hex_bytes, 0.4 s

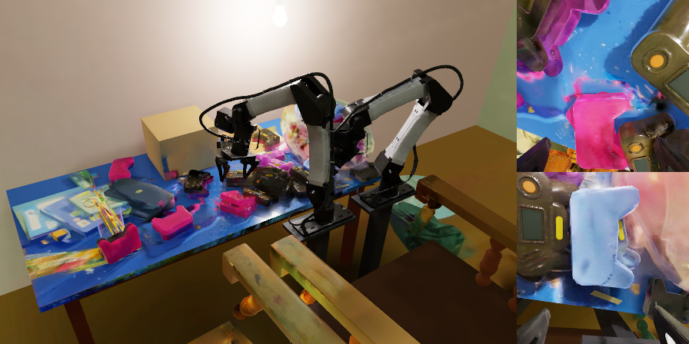R 265 769 1208, -12 88 45, 67 -26 69, 92. L -82 778 1154, -21 97 -15, 77 26 59, 92. Camera 864, 0 55 84, 100 0 0

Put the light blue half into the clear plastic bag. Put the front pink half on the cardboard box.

7F57EF8288008008000007FD80781C800800800000
